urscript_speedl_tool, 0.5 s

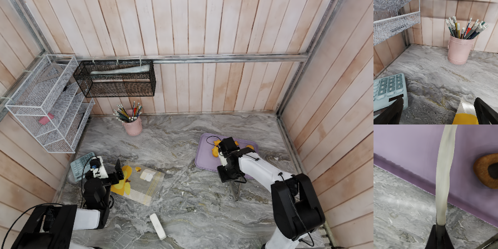R 165 846 392, -4 98 17, 97 0 25, 5. L -363 779 423, -17 19 97, 98 -5 18, 93. Camera 894, -1 77 64, 100 2 0

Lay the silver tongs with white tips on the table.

speedl(in_tool([0.003, -0.001, -0.011, 0.00, 0.00, 0.00]), a=5) # right
rq_move(255) # right
speedl(in_tool([0.000, 0.000, 0.000, 0.00, 0.00, 0.00]), a=5) # left
rq_move(0) # left
